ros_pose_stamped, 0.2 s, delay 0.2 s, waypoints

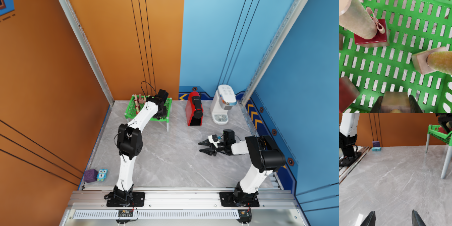R 264 -121 97, 1 100 -8, 100 -1 -3, 43. L 485 145 143, 42 6 -90, 11 -99 -1, 30. Camera -124 66 892, 64 0 -77, 0 -100 -1
right_pose: {position: {x: 0.2644, y: -0.1207, z: 0.0966}, orientation: {x: -0.529, y: -0.511, z: -0.474, w: 0.484}}
right_gripper: {position: 0.0428}
left_pose: {position: {x: 0.4852, y: 0.1447, z: 0.1430}, orientation: {x: -0.974, y: -0.054, z: -0.218, w: 0.018}}
left_gripper: {position: 0.0301}

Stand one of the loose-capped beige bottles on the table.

right_pose: {position: {x: 0.2643, y: -0.1205, z: 0.0968}, orientation: {x: -0.531, y: -0.513, z: -0.471, w: 0.483}}
right_gripper: {position: 0.0418}
left_pose: {position: {x: 0.4830, y: 0.1449, z: 0.1652}, orientation: {x: -0.975, y: -0.056, z: -0.214, w: 0.020}}
left_gripper: {position: 0.0000}
